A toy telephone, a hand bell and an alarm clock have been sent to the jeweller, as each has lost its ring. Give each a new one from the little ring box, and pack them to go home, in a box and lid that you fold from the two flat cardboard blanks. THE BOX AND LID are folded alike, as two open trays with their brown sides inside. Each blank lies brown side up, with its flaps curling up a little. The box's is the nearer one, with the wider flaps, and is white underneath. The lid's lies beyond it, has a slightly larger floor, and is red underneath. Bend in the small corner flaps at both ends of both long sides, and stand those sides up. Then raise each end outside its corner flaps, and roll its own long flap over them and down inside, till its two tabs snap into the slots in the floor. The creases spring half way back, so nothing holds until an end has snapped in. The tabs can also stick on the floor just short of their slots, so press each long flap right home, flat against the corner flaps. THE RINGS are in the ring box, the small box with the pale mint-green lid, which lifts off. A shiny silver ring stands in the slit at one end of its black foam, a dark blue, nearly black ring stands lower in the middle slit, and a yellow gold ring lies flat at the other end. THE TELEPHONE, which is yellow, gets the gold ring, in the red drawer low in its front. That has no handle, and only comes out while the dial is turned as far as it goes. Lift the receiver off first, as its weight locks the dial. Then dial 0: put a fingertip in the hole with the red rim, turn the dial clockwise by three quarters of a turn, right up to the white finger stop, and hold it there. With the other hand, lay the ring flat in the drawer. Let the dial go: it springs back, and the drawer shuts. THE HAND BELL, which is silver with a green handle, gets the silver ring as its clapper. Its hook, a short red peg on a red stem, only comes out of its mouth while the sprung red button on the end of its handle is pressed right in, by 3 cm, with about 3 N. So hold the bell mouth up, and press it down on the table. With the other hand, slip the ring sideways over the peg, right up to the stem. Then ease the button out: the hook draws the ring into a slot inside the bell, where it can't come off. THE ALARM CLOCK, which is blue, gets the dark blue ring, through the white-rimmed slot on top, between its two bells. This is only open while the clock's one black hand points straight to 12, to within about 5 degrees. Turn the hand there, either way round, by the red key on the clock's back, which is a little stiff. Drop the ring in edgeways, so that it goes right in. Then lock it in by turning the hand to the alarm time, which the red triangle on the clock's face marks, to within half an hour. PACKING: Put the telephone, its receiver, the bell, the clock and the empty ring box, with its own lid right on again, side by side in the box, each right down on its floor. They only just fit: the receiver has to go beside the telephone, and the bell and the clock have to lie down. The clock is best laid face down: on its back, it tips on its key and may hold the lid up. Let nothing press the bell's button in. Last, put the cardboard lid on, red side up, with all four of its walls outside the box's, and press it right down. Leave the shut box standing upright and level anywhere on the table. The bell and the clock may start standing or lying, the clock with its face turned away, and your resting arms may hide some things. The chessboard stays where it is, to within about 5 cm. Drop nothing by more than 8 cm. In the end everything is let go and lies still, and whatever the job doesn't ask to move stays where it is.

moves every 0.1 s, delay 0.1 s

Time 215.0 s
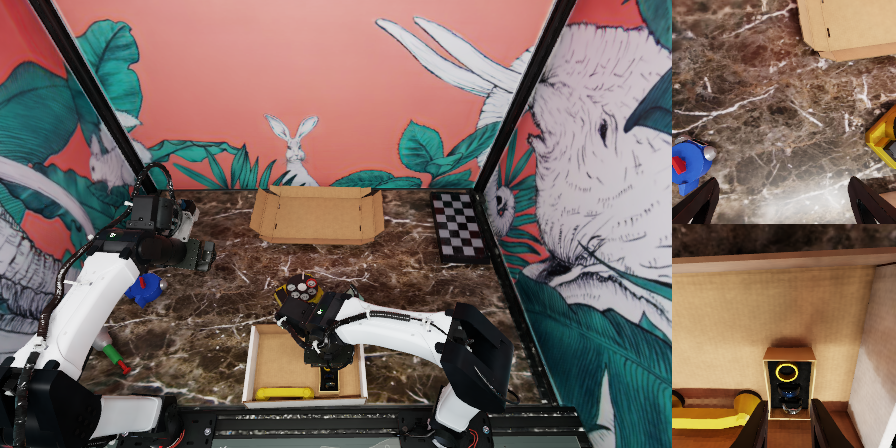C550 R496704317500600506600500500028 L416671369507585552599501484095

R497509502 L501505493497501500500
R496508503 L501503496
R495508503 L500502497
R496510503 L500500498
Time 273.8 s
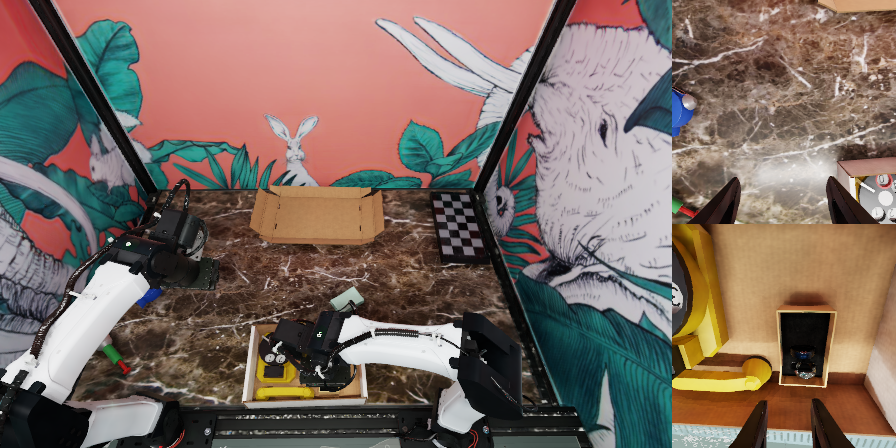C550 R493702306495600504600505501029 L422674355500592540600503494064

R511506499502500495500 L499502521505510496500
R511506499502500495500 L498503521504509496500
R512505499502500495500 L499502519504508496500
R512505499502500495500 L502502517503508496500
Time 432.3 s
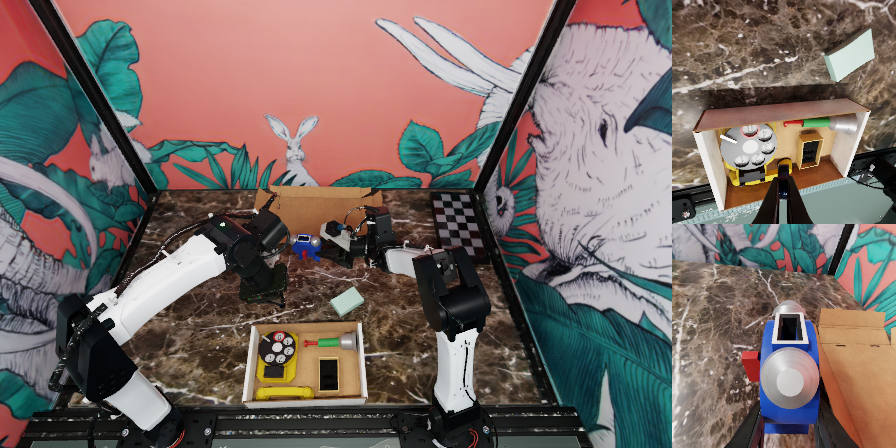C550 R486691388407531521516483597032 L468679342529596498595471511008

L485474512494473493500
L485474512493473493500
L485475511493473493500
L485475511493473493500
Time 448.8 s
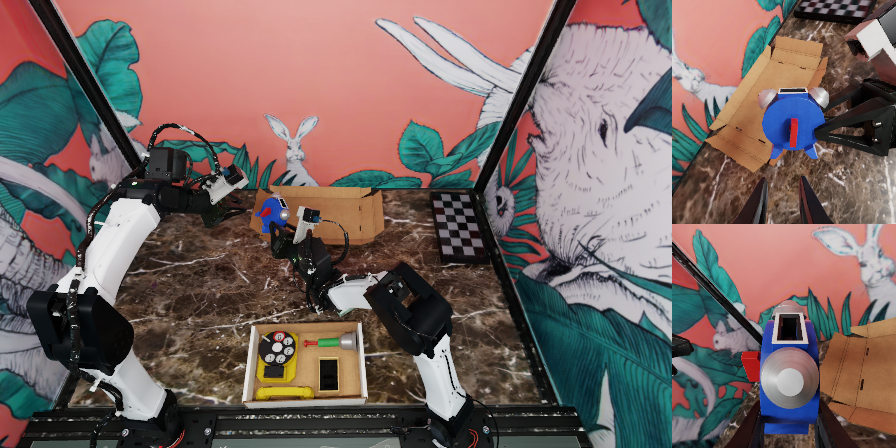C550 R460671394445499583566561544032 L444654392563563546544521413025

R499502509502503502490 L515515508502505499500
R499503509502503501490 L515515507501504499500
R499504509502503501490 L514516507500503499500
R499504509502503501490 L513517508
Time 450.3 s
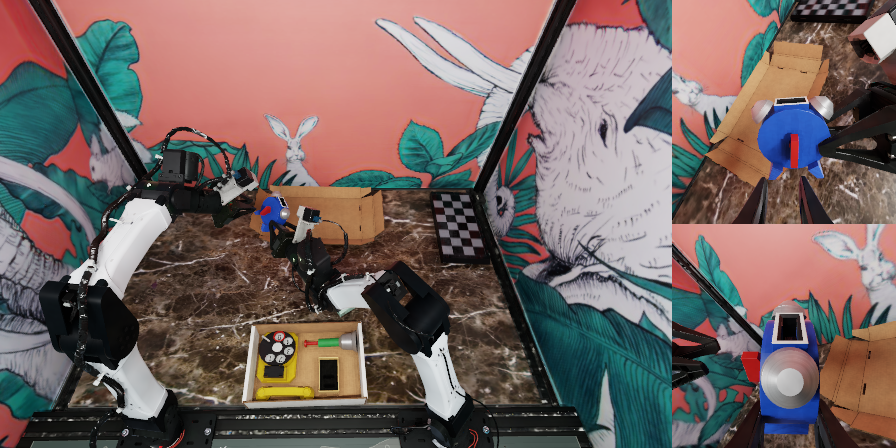C550 R460671394446497584565562544032 L448657395564561546539526412025

R500502505 L503508502
R501502505 L502502501
R501501504
R500501503
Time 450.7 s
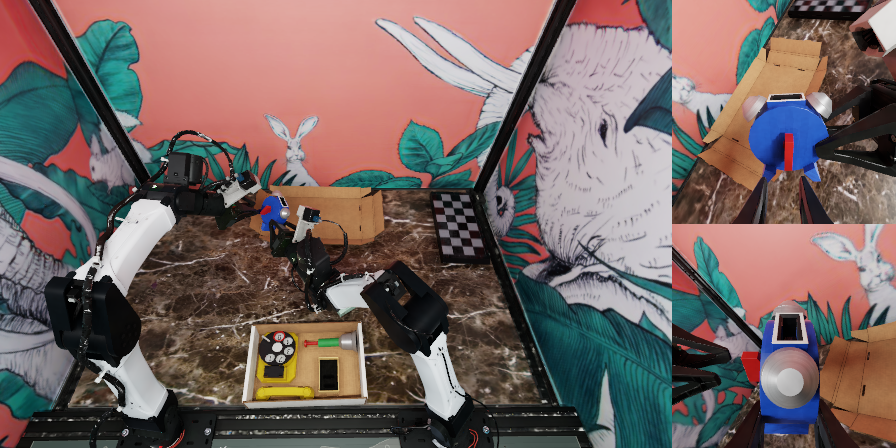C550 R460671395446497584565562544032 L449660396565562545539524411025

R500501503
R500501503
R500501503
R500500502
R500500502
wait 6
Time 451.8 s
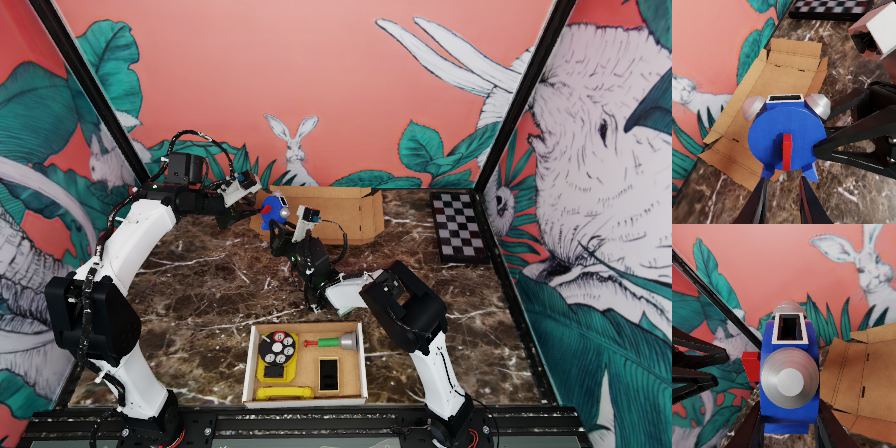C550 R460671396447497585566562543032 L449660396565562545539523411025

hold
L504502502
L507505504
L509507505500501500500
L507507505
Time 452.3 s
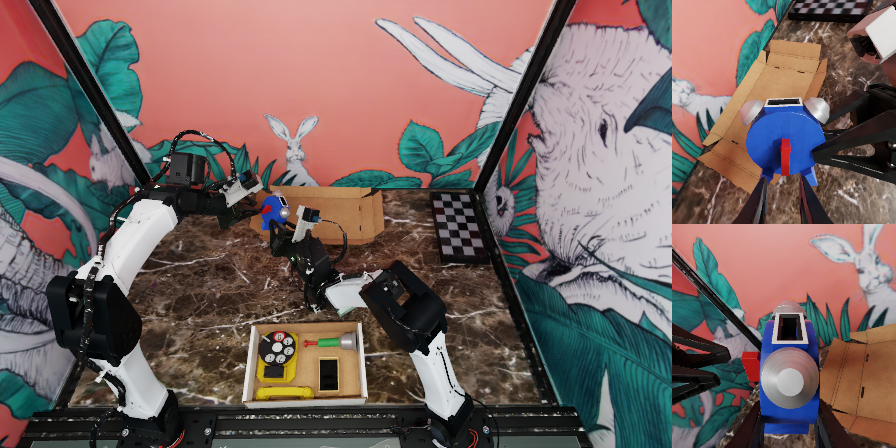C550 R460671396447496585566561544032 L451660397565561544539524411025

L505507505
L504505505
L504505506
L504507506
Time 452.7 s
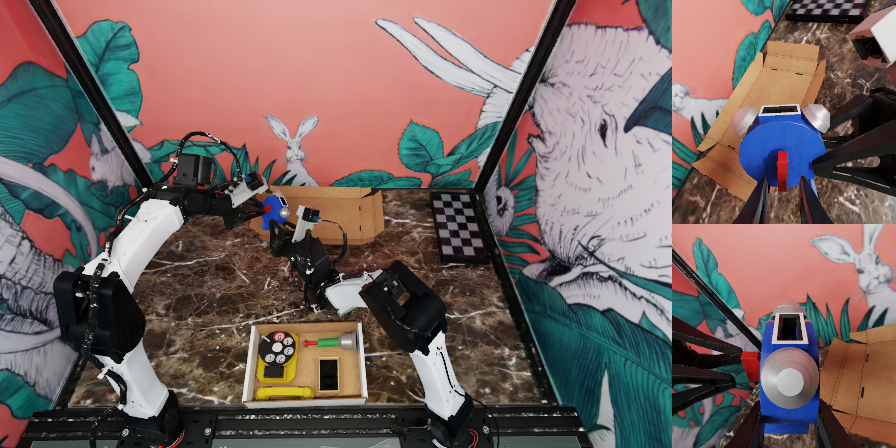C550 R460671396447496585566561544032 L453662397566561544538523410025

L502506505
L500504504
L498503502
L498502502
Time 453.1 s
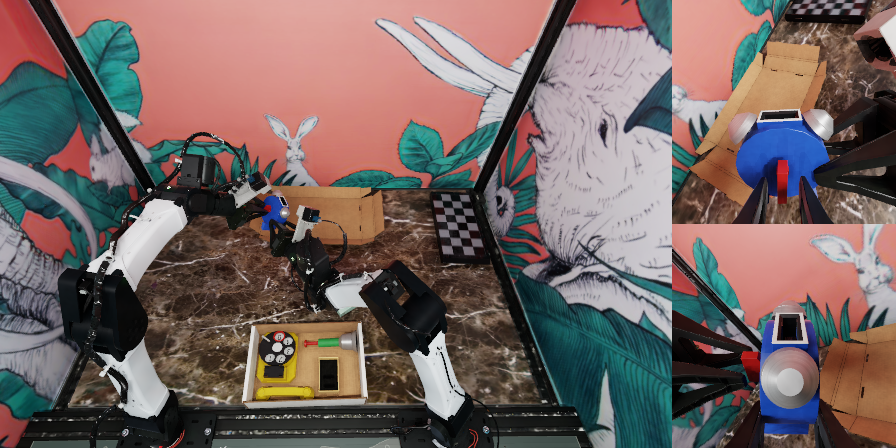C550 R460671396447496585566561544032 L455663398566561544538523410025

L498503502
L498503502
L498503502
L498503501
L498503501
L498503501
L498503501
L498503501
L498503501
L498503501
L499502501
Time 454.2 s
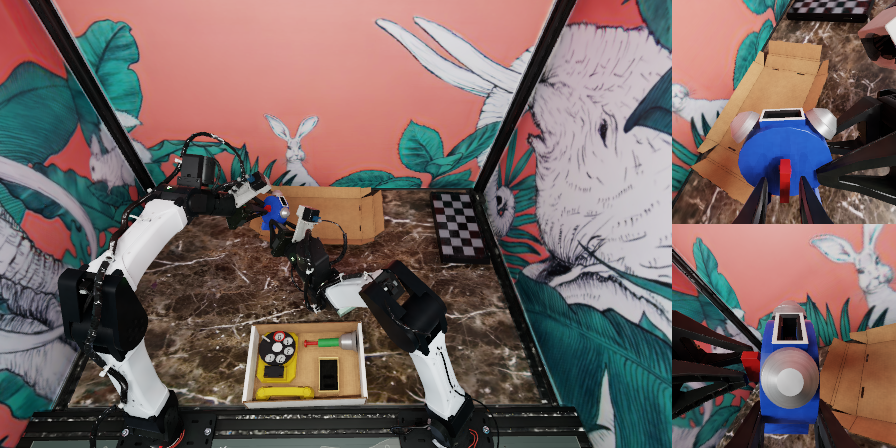C550 R460671396447496585566561544032 L454663399566561544538524411025

hold
hold
L500500500500500501474
L499500500500500501474
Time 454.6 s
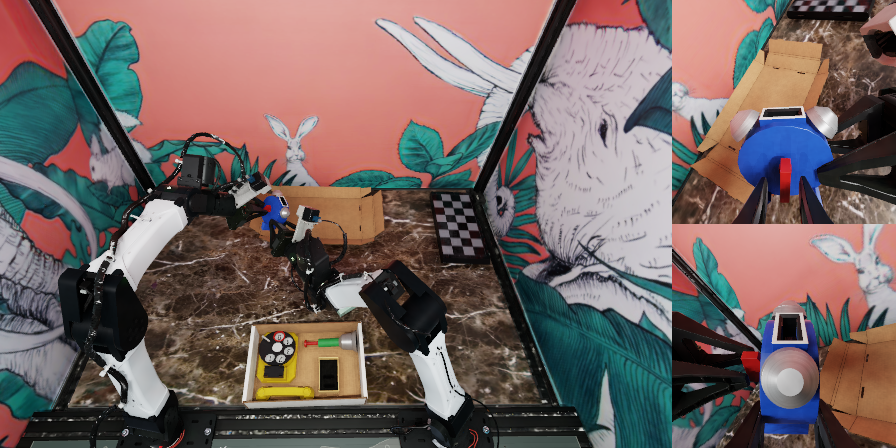C550 R460671396447496585566561544032 L454664399565562544538524411017

L500500500500500500490
L499500501501500501494
L499500501501500501493
L499500501501500501493
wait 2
L499500501491492494493
L499500501482483488493
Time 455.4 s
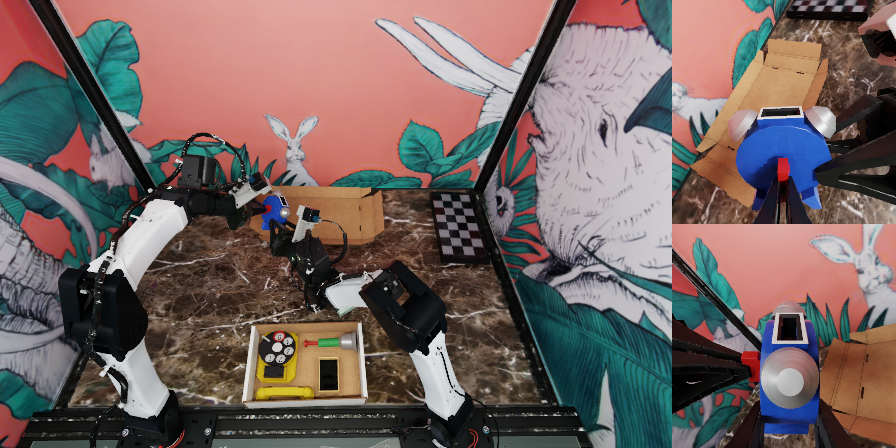C550 R460671396447496585566561543032 L454664399565562544539523411007

L499500501474476483493
L499500501469472480493
L499500501467470478493
L499500501466469478493
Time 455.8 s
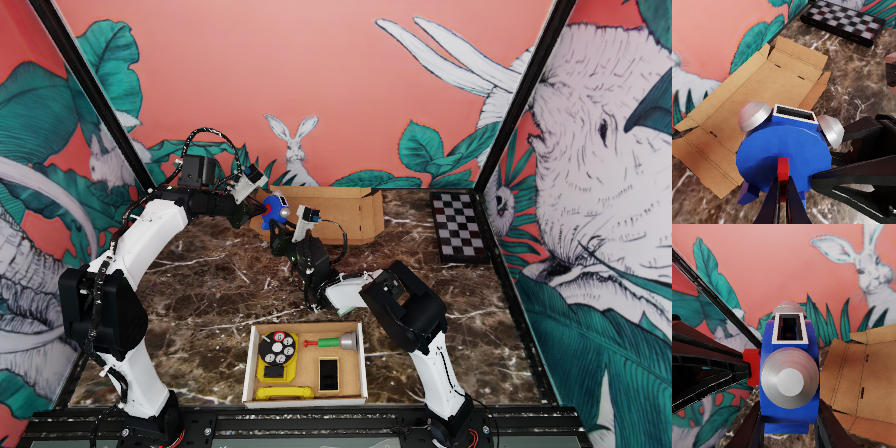C550 R460671396447496585566561544032 L454664399565562544558497418007

L499500501466469477493
L499500501465468477493
L499500501465468477493
L499500501465468477493
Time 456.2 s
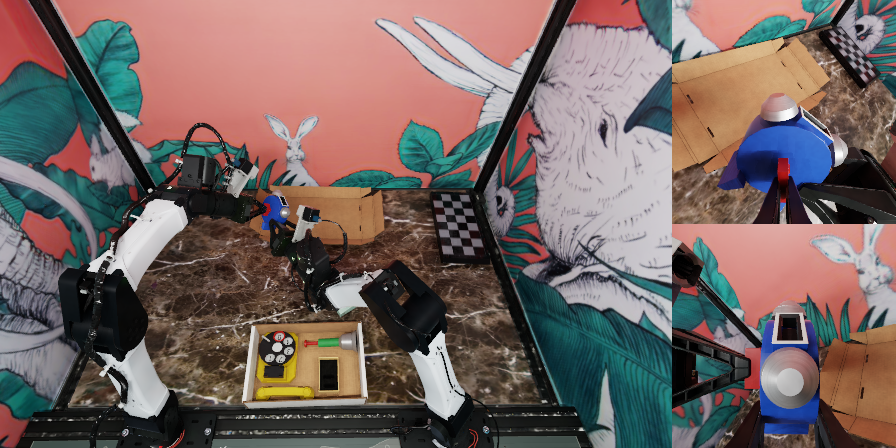C550 R460671396447496585566561544032 L454664399565562544574461445007

L499500501465468477493
L499500501465469477493
L499500501466469477493
L499499501466469477494
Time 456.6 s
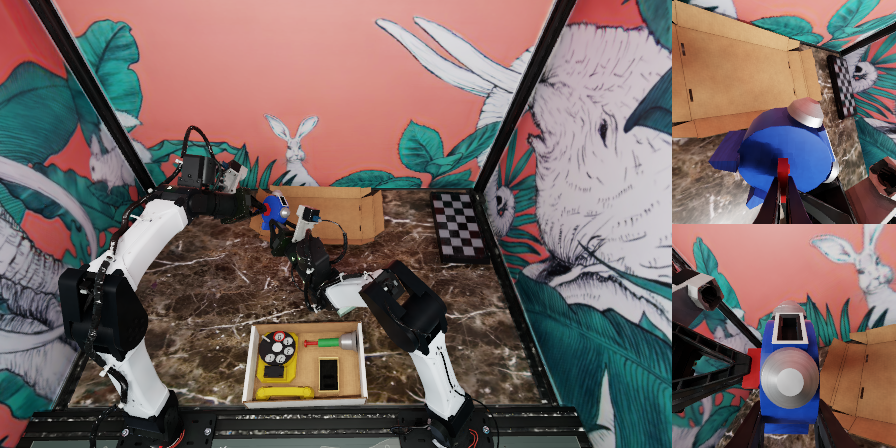C550 R460671396447496585566561544032 L454664399566562544574436479007

L499500501465468477494
L499500501465468477494
L499500501465468477494
L499499501466468477494
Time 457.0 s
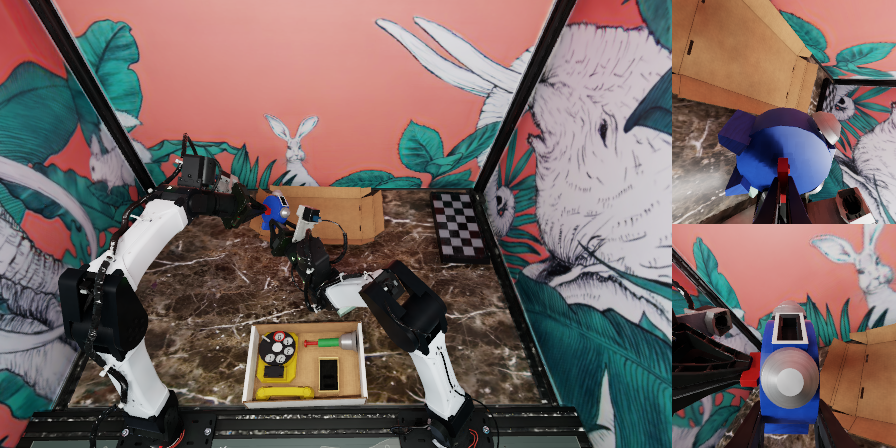C550 R460671396447496585566561544032 L454664399566561544555421527007

L499500501466469477494
L499500501466469477494
L499500501466469477494
L499499501465468477494
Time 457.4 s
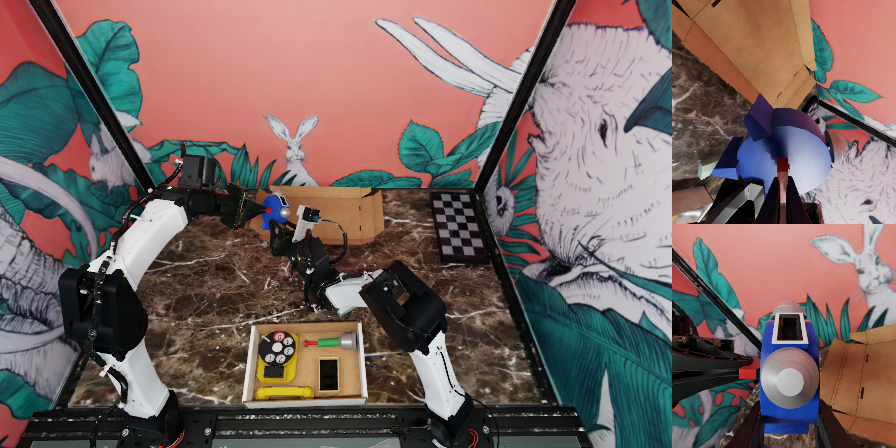C550 R460671396447496585566561544032 L454664399566561544525427564007

L499500501475477483494
L499499501484485489494
L499500501492492494494
L499500501495495497494
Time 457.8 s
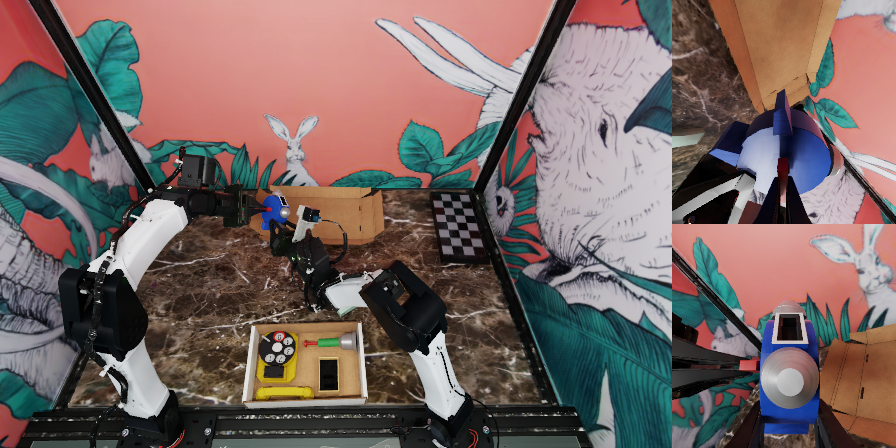C550 R460671396447496585566561544032 L454664399566561544500442581007

L499500501497497498494
hold
hold
hold
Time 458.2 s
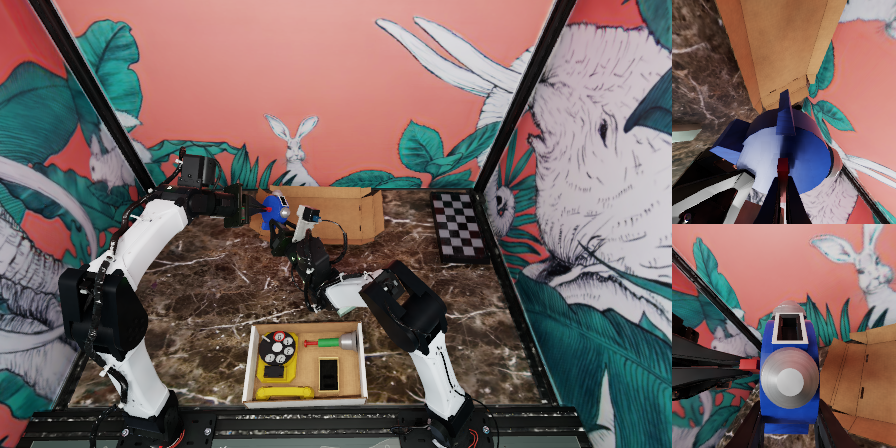C550 R460671396447496585566561544032 L454664399566561544497444583007

R500500500500500500519
R500501500500500500519 L499500501500500500494
R500501500500500500516
R498506499 L500495499
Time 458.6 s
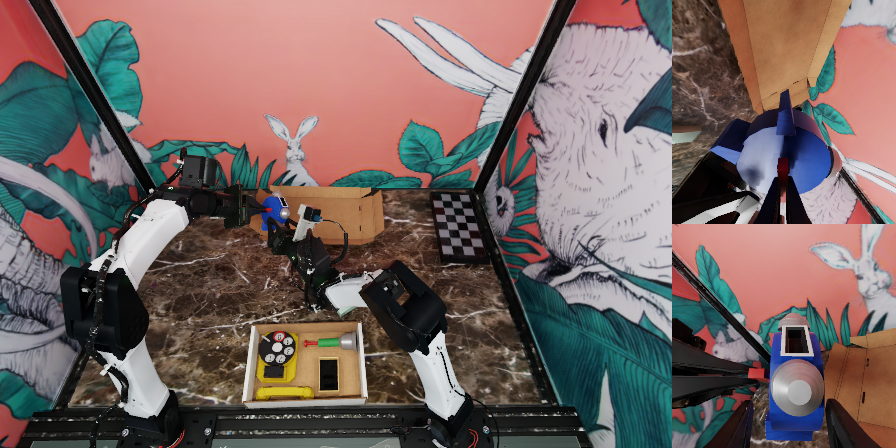C550 R461669396449494586565562544050 L453666399565562543496446584007

R503510488497498497500 L501492498503502499494
R509512477497497496500 L501491498504502499494
R514514467496497496500 L501491498504502499494
R517509462497497497500 L501489499504503499494
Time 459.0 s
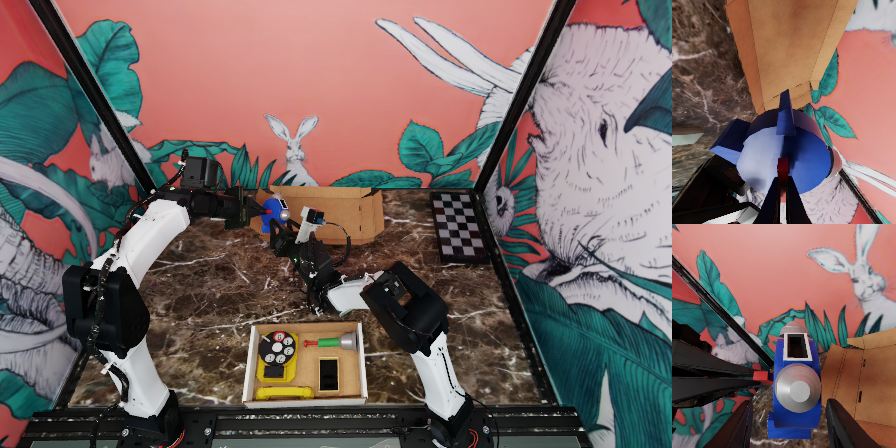C550 R463670394450494586566562543050 L453668399565563543496447585007

R516506467492497497516 L502486500505503499494
R517509473487496495516 L502485500506503499494
R518516480480496493508 L502486500506504499494
R518528482473496490500 L502486500506504499494
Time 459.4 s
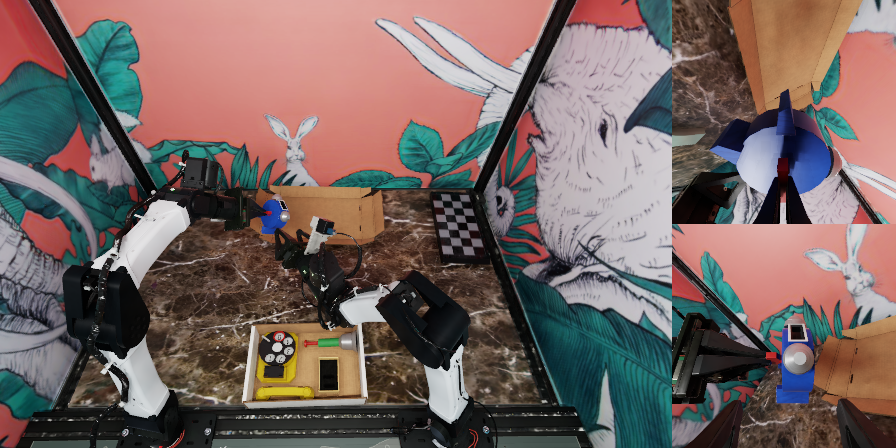C550 R469668385449496586565564541065 L453668399564564542496448585007

R518541483468496487500 L494491488505506506494
R519551482465496486500 L486496476505508514494
R520555481463497485500 L479501465503510520494
R520553479463498486500 L475500458503511523494
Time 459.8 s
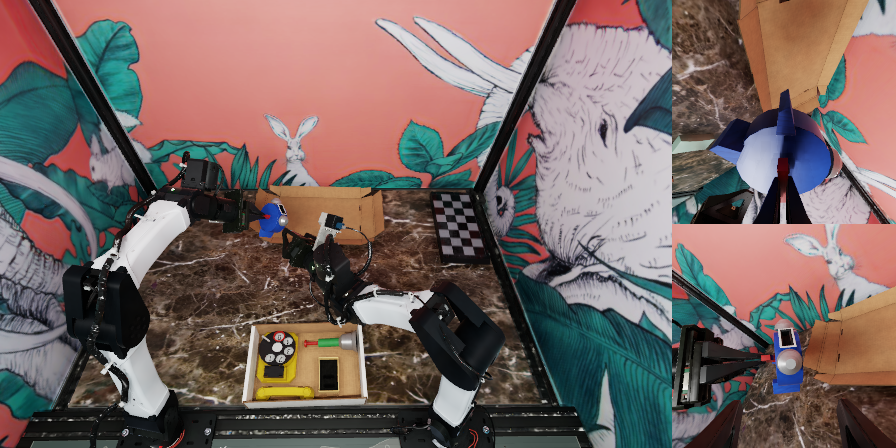C550 R474667383450511586566569530065 L452670398562567541500448585007

R520547478463499487500 L474496455503513523494
R521541477464500489500 L474495455503514523494
R523539476464502490500 L474498455502516523494
R525539474464503490500 L474501455500517523494
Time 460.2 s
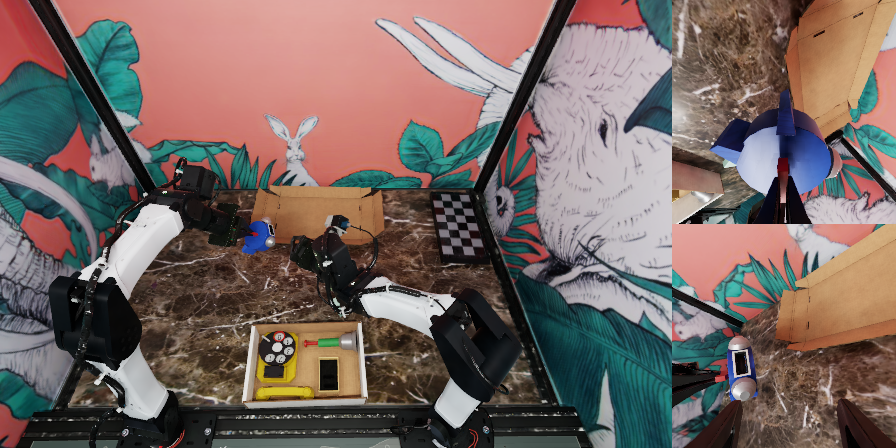C550 R479675380454541579572569507065 L444675386547582533522453585007

R526540472464504490500 L475502455499518522494
R527538471464505490500 L476502456498519522494
R527536470464506490500 L477501456497520521494
R528536469464507490500 L477501456496520520494
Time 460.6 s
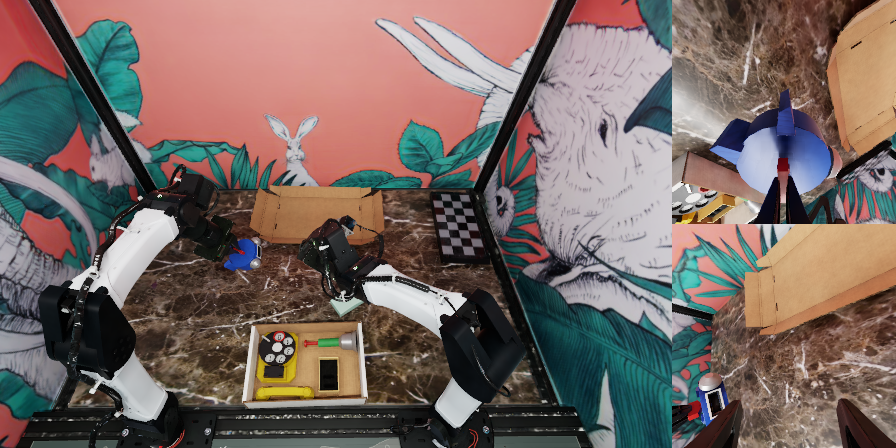C550 R485679378462562569575564484065 L437679375533591523543463583007

R528540468464508489500 L476501456495521520494
R529546466463509488500 L475502456494521520494
R530548465462510488500 L475501457493522519494
R531544464462511488500 L475501457492522518494
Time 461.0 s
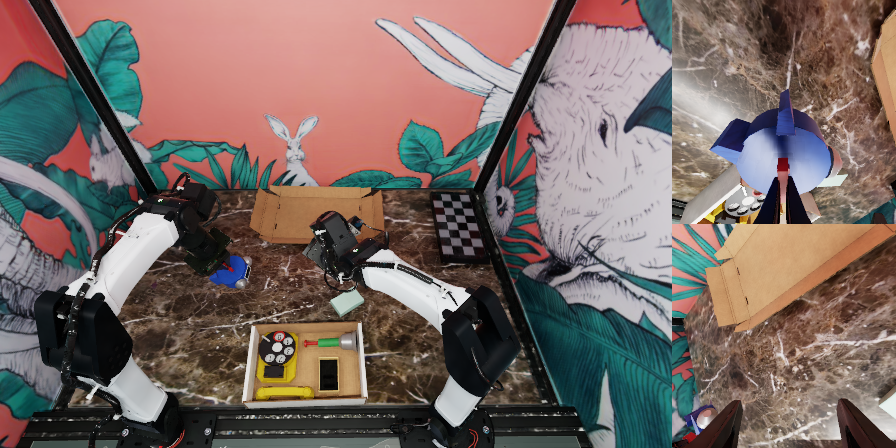C550 R490682375471577557575556463065 L431682365519597513562478575007

R531539464463512489500 L475501457491523517494
R531536463464512489500 L475501457491523517494
R532535461464513489500 L481497466493518513494
R532534460464514488500 L487493475496512508494
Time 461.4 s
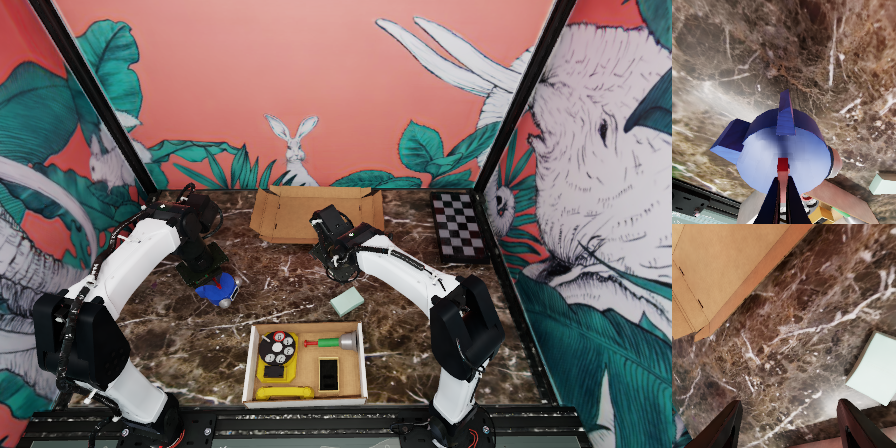C550 R495687373480588543572543445065 L426685357507600503576492565007

R532532459464515488500 L491490483498507505494
R531529459465515488500 L493490486499505503494
R527524461470511490500 L494490486499504502494
R523524463475508492500 L495490485498504502494
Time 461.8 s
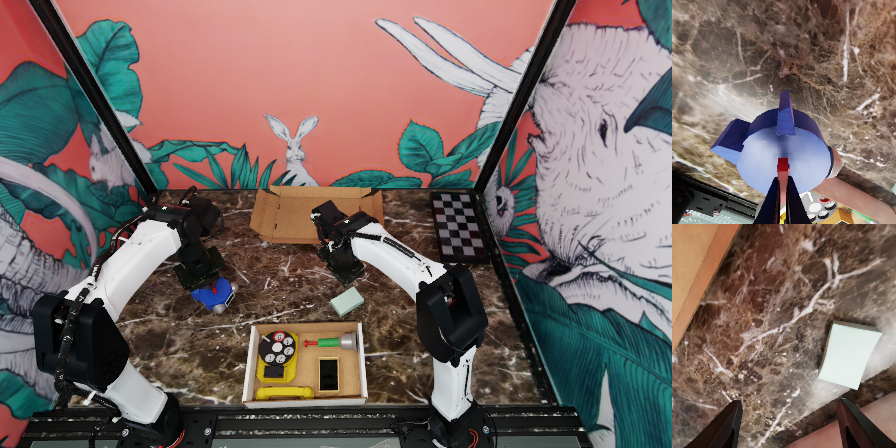C550 R500692371491596525565525428065 L424686355502600501580498559007

R519523465479505493500 L495490486498503502494
R516523468481503494500 L495490486498503502494
R516525470481503494500 L495490486499503502494
R516527470481502494500 L495490486499503502494
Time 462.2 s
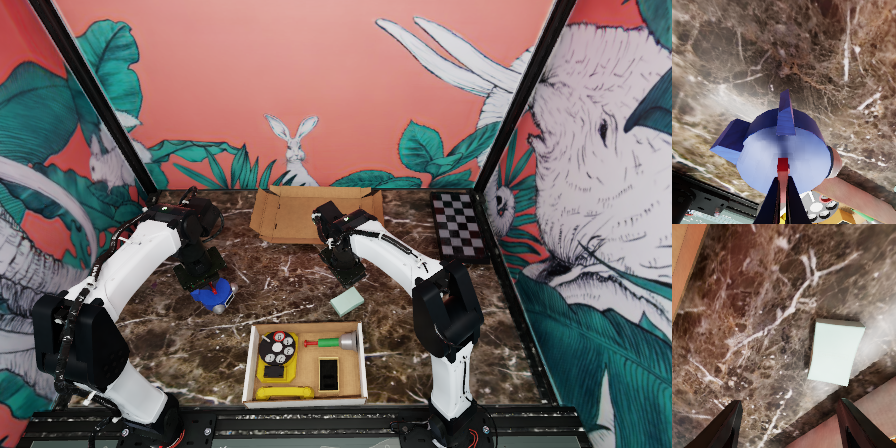C550 R502695369494598518560518422065 L424686354501600500581499559007

R517527470481502494500 L495490486499503502494
R517527469482502494500 L496490487499503502494
R516525469482502494500 L496490487499503502494
R515522470483501494500 L496491488498503501494
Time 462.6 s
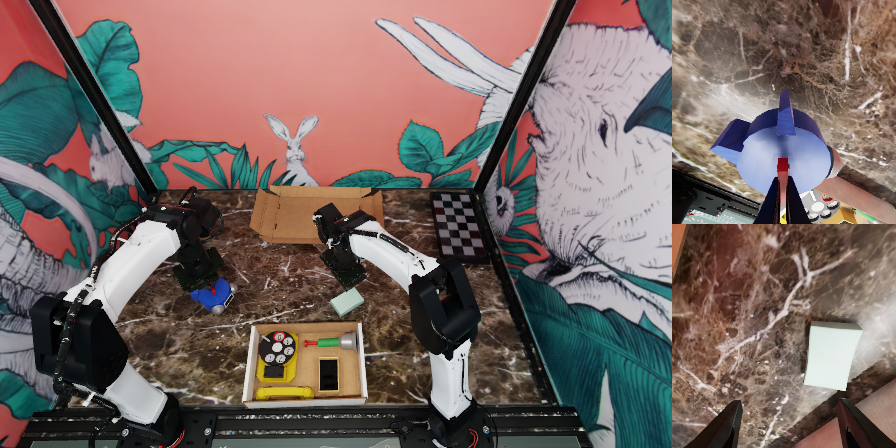C550 R503698368495599515558515420065 L424686354501600501581499558007

R514519472484501495500 L496493490498502501494
R514517472485500495500 L497494491
R513517472485500495500 L497494492
R513517472485500495500 L497494492
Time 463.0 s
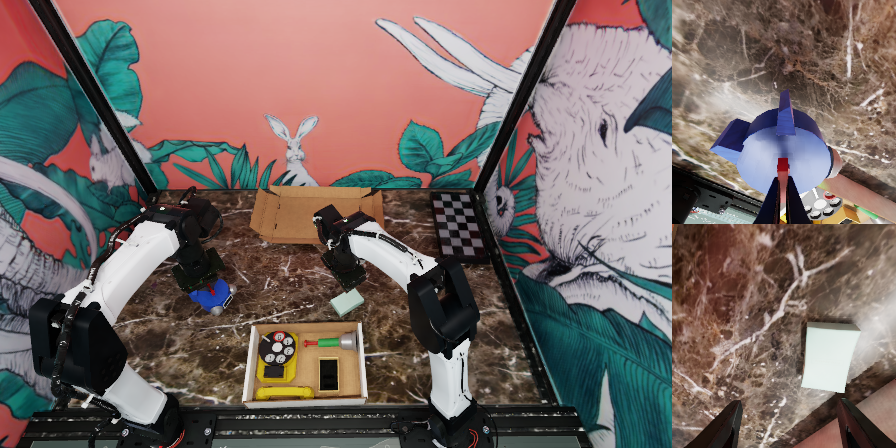C550 R503699368496599514558514420065 L424685353501600500582499558007

R514517472485500495500 L497494492
R514516472485500495500 L497494492
R514517472485500495500 L497494492
R514516472485500495500 L497494492
R514516471485500495500 L497494493
R514516472485500495500 L498495495
R514516472485500495500 L499497498
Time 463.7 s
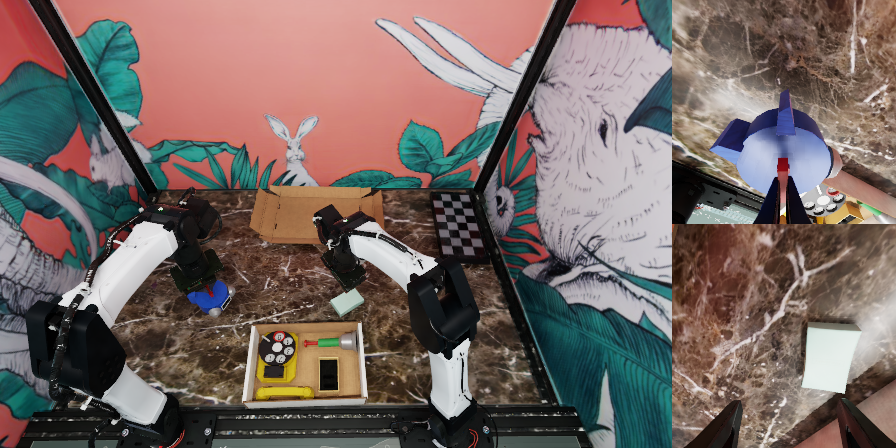C550 R503699368495599514558514420065 L423684351500600499582500557007

R514516472485500495500
R513516472485500495500
R514516472485500495500
R513514473486500495500
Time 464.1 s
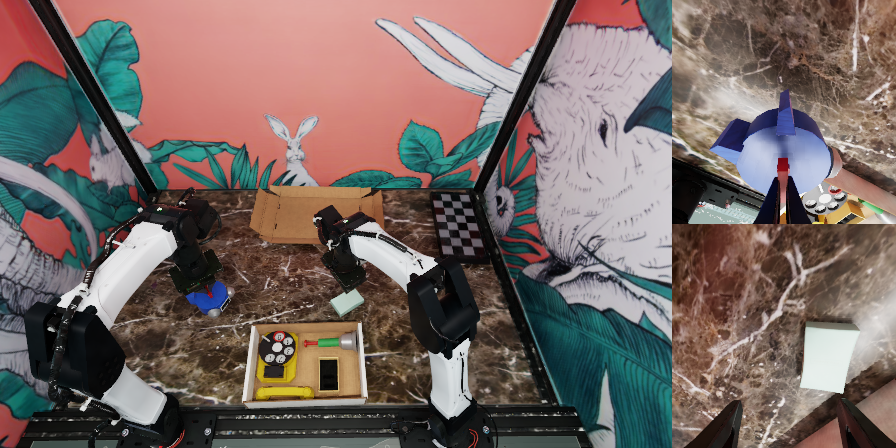C550 R503700368495599513558513420065 L423684351500600499582501557007

R513513475487500495500
R513512475487500495500
R513512476487500495500
R513511476487500495500
R513511476487500495500
R512511476487500494500
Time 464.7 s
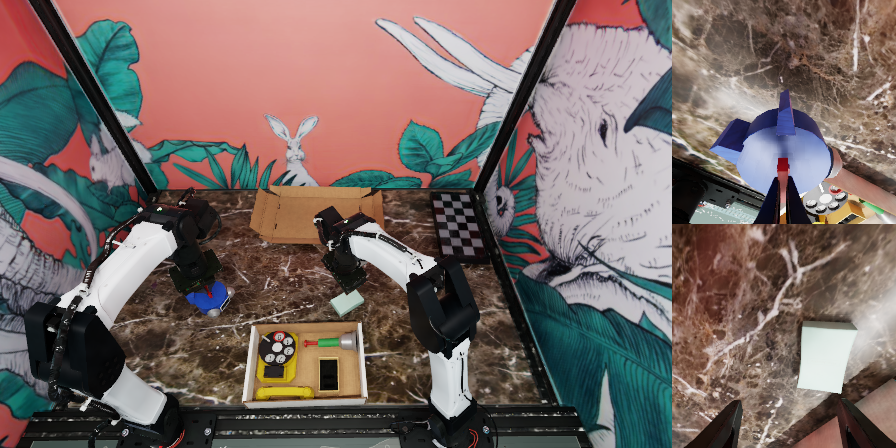C550 R503700367495599512558512419065 L423684351500600499582501557007

R512511476488500494500
R512511477488500495500
R512510477488500495500
R512510477488500495500
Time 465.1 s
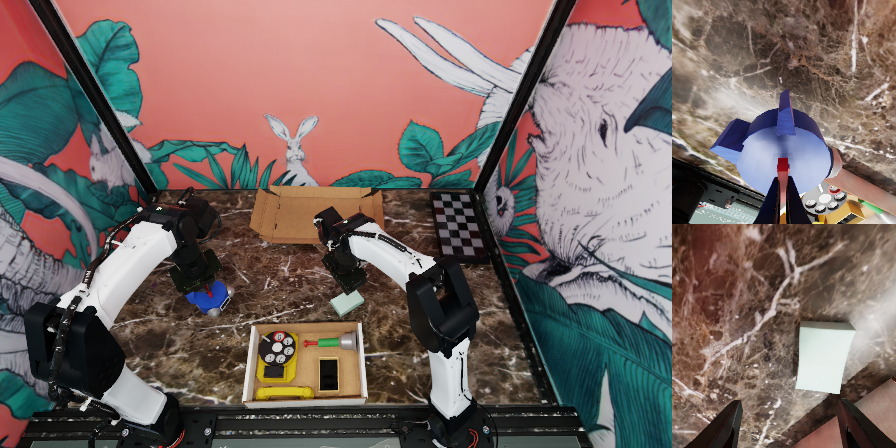C550 R503701367496599511558511419065 L423684351500600499582500557007

R512509477488500495500
R512509477488500495500
R512510477488500495500
R512509477488500495500
R512509477489500495500
R512510477488500495500
R512509477488500495500
R512509477488500495500
R500500500500500500500
hold
R501500498
R505501493497500498500
R508502489495500497500
R509503488494500496500
